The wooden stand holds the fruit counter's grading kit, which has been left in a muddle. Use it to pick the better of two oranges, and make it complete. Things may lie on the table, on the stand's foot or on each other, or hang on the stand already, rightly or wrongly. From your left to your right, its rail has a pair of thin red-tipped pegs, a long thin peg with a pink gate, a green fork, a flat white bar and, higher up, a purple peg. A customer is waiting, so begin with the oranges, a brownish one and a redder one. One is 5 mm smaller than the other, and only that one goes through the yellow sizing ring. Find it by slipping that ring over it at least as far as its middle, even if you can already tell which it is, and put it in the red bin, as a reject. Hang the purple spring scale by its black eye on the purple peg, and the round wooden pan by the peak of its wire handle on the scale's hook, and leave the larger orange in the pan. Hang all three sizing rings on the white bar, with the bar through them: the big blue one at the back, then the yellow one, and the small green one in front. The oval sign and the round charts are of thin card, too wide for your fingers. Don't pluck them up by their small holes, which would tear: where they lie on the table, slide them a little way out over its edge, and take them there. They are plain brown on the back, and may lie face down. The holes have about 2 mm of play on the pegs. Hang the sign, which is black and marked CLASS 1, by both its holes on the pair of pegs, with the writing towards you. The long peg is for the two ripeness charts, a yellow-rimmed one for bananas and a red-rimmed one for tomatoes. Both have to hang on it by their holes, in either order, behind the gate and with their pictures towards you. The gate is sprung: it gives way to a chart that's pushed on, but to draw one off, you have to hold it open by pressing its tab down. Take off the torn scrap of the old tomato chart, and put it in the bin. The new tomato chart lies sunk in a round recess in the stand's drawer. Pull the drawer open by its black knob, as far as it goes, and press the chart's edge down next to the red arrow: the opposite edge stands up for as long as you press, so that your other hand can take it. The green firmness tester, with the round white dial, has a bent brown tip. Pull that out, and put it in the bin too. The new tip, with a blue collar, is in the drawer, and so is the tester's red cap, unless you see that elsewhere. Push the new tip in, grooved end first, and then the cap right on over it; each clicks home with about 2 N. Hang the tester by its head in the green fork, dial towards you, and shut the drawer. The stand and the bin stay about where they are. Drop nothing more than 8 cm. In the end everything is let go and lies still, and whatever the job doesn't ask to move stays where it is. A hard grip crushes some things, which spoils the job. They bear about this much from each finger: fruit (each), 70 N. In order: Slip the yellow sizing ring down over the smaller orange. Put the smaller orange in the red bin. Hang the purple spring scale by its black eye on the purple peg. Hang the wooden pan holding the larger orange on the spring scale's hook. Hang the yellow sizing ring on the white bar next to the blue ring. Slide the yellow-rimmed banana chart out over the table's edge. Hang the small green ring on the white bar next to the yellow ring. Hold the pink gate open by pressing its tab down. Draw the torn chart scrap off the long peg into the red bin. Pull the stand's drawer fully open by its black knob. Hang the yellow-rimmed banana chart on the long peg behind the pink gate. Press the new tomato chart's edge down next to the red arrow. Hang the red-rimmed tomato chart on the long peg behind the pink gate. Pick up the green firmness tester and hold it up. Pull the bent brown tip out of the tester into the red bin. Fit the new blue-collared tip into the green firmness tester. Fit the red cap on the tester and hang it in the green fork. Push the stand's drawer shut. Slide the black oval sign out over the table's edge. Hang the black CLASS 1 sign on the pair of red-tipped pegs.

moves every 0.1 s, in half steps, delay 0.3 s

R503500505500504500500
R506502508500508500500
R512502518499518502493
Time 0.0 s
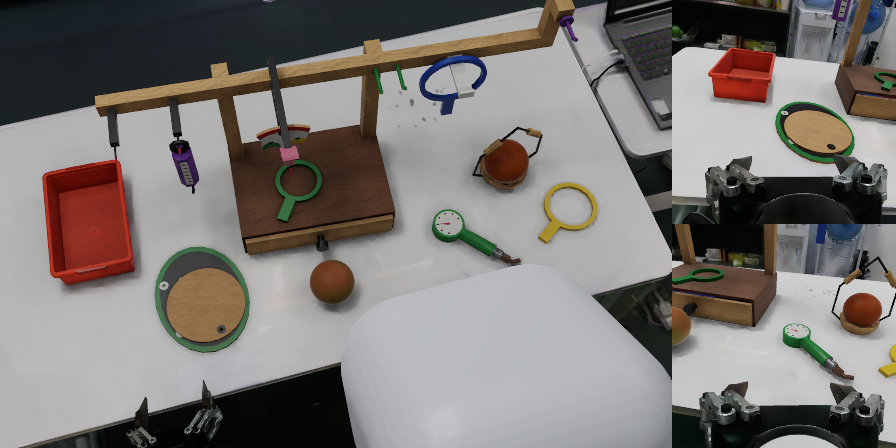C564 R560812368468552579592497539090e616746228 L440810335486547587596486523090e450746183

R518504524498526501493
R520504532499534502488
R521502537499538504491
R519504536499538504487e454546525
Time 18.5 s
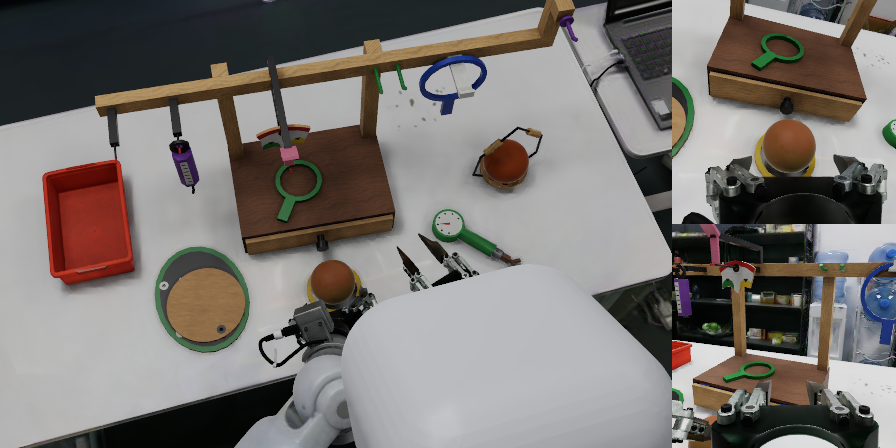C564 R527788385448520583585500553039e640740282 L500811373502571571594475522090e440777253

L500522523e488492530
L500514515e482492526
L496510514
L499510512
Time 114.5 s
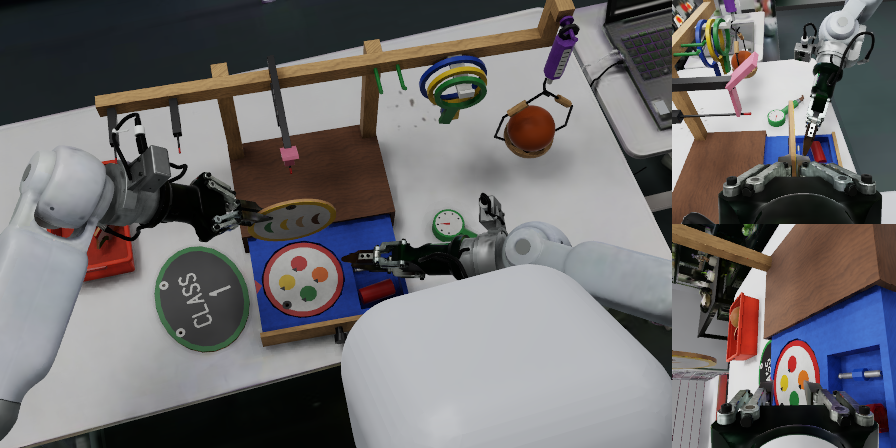C564 R504803383413545517547588509033e634723325 L479765383575564517519503402005e396733285

L499490525499500502496e492460523
L492494521
Re498492506 L496494522
Re498492508 L499494520
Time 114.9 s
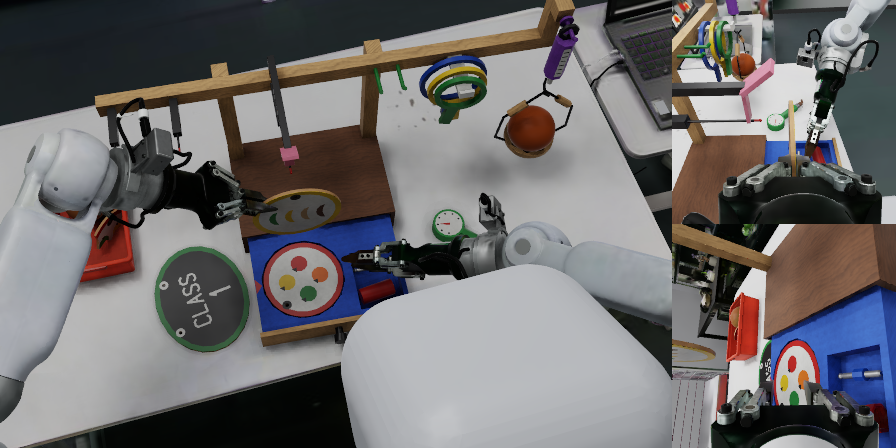C564 R504803383413545517547588509033e634723325 L480764387576564514518500402005e397730290

L498494516e495478509
L497492510e493480504
L494496507
L498496508
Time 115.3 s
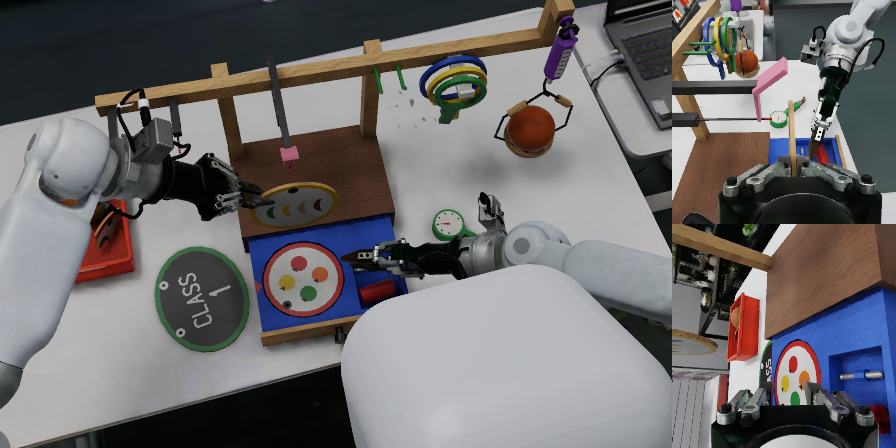C564 R504803383413545517547588509033e634723326 L480764389575565513518499402005e397727293

L498494508
L498494508
L498496506
L499498504
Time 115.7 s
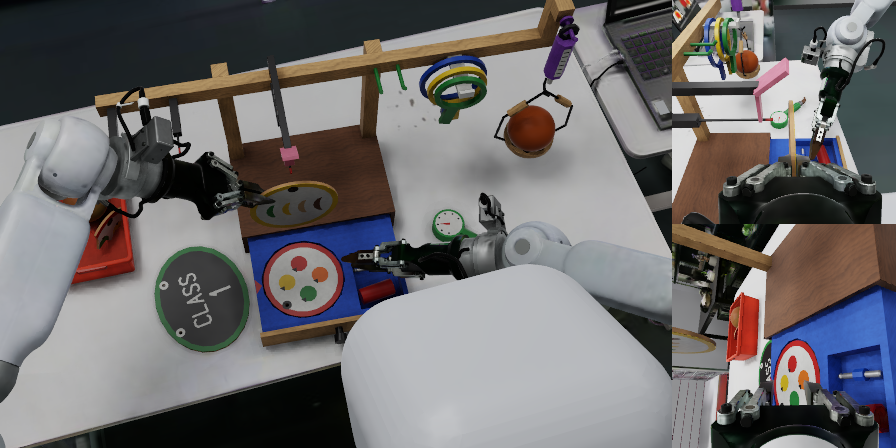C564 R504803383413545517547588509033e634723326 L479764389575565513518499402005e397725293

hold
hold
hold
hold
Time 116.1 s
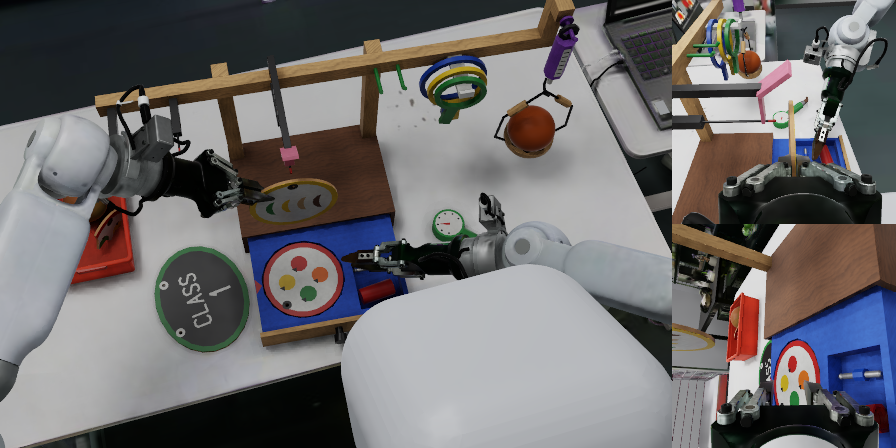C564 R504803383413545517547588509033e634722326 L479763390575565514519500402005e397725293

L502500501499500498496
L501500502
L500500506
L503498511499502498496e501482513
L500498516e500478516
L495502517
L499502510
L501500504
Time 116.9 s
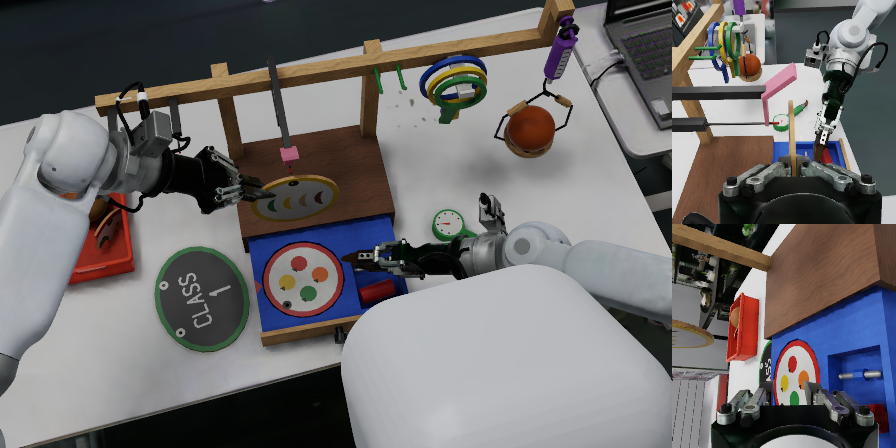C564 R504803383413545517547588509033e634722326 L479763392576564514518499402005e397724295

hold
hold
hold
hold
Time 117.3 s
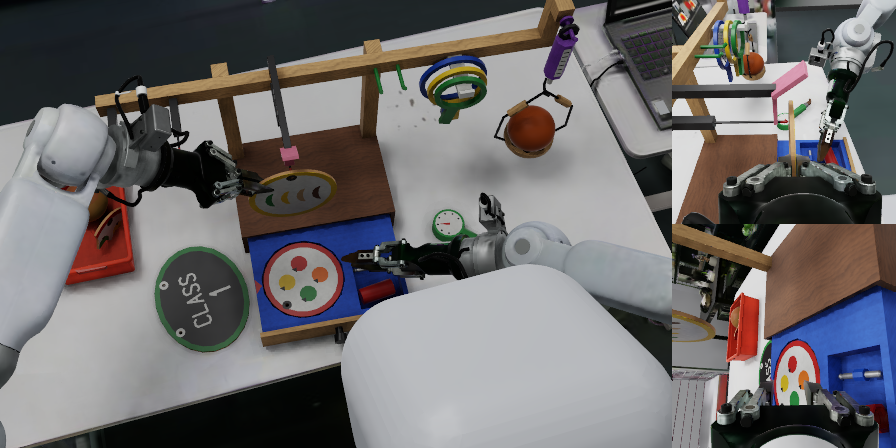C564 R504803383413545517547588509033e634722326 L479763393575564514518499402005e397722296

hold
L502500501501500498496
hold
L501500502
L501500504e497484503
L500500506e495480505
L494502507
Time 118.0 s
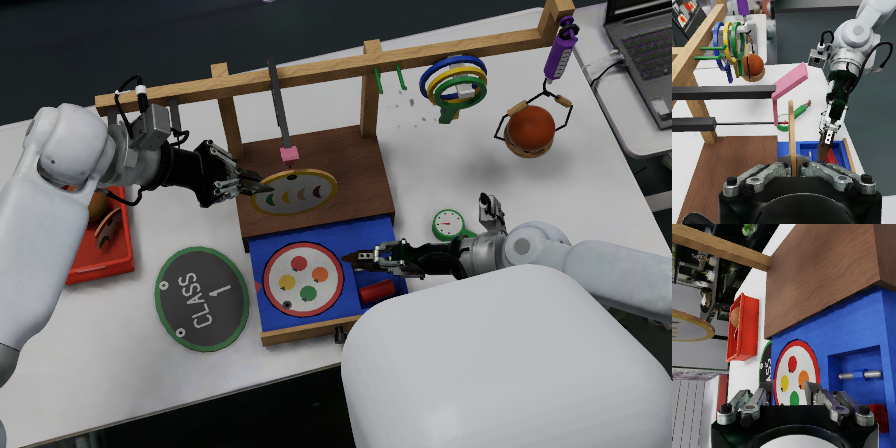C564 R504803383413545517547588509033e634722326 L479763394576564514518499402005e397722296

L494502507
L493500511
L494500513
L493500519
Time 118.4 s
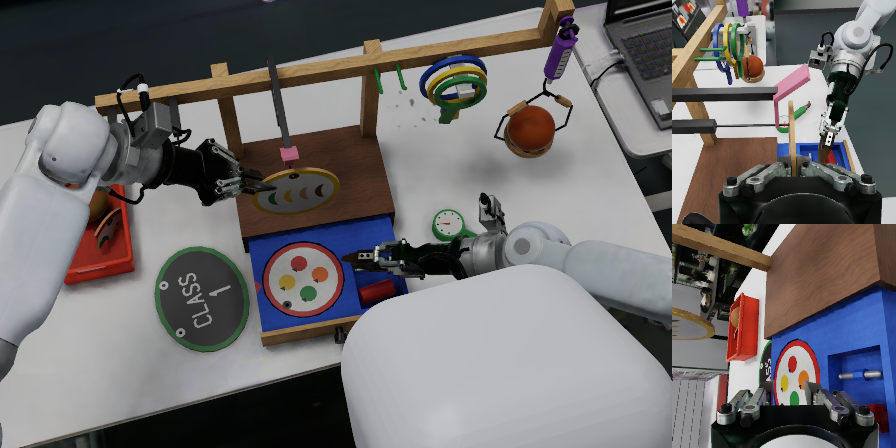C564 R504803383413545517547588509033e634722326 L480763394576563513517499402005e397720297

L491500525e503480513
L500500500500500500496
L500500500500500500496
hold
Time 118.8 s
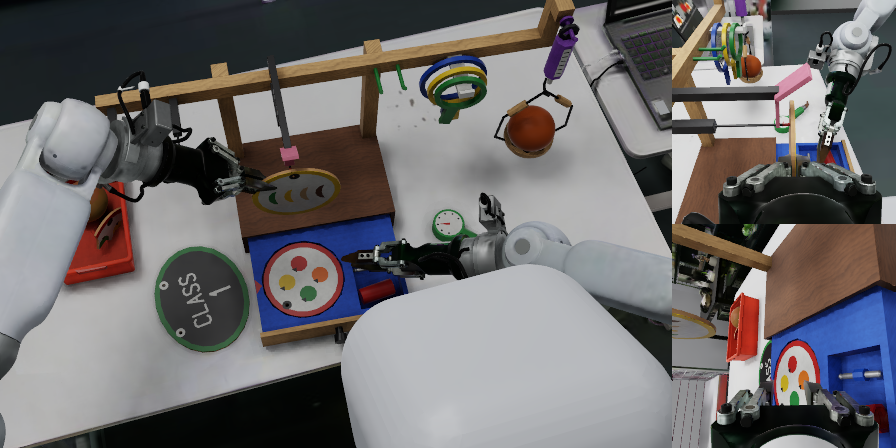C564 R504803383413545517547588509033e634722326 L480763394577563511516498401005e398720298

hold
hold
L499498504
L498498506
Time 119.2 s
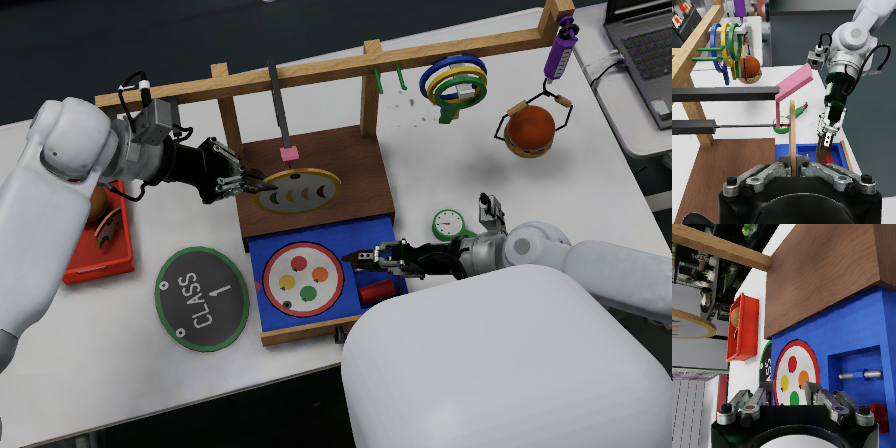C564 R504803383413545517547588509033e634722326 L480763394577563511516497401005e398718299

L500498506
L500498508501500498496
L500498508e498484506
L497498510e496480505
L492498512
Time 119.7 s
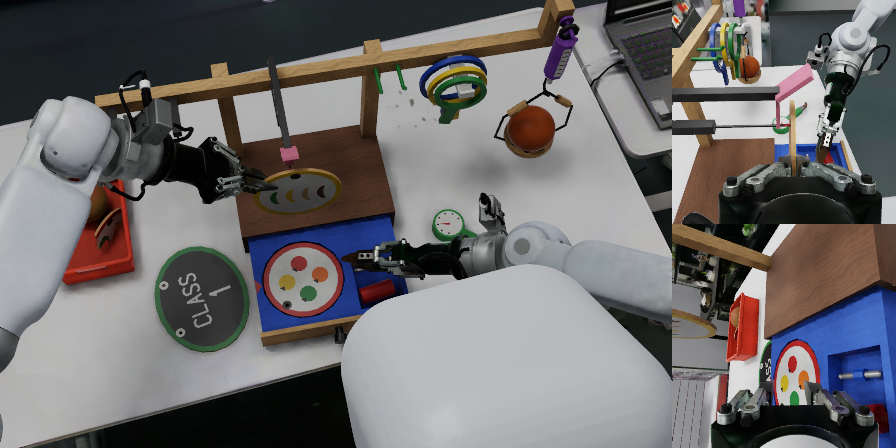C564 R504803383413545517547588509033e634722326 L480763394577563510515497401005e398718299

L492498514
L500500500500500500496
hold
hold
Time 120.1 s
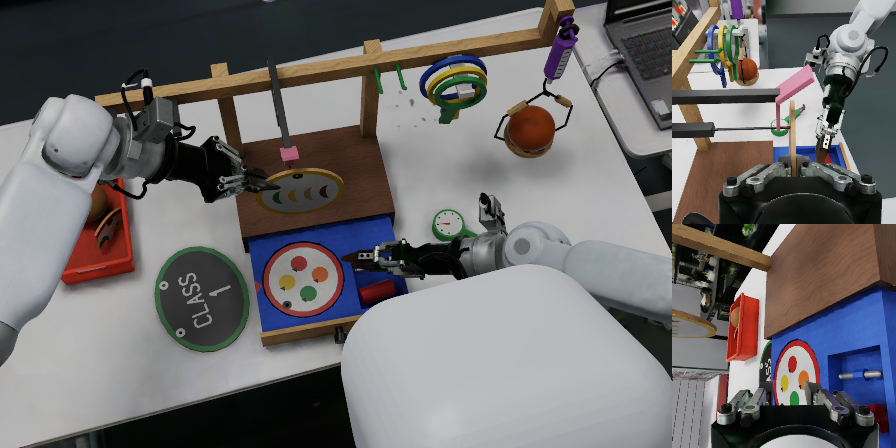C564 R504803383413545517547588509033e634722326 L481763394578562509514497401005e398715300

hold
L501500498
L499500496
L501500490
